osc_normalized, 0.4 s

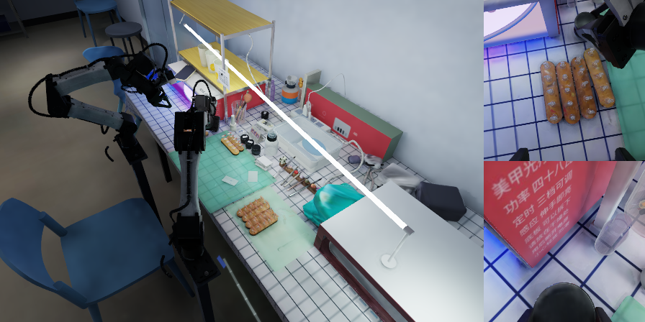R 369 215 45, 55 50 -66, 68 -74 0, 38. L 196 281 193, 61 -10 -79, -18 -98 -1, 55. Camera -133 -806 907, 39 60 -70, 84 -55 -1

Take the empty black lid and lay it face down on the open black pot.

[0.000, 0.000, -0.020, -0.005, 0.000, 0.002, -0.10, 0.000, 0.000, 0.000, 0.000, 0.000, 0.000, -0.18]
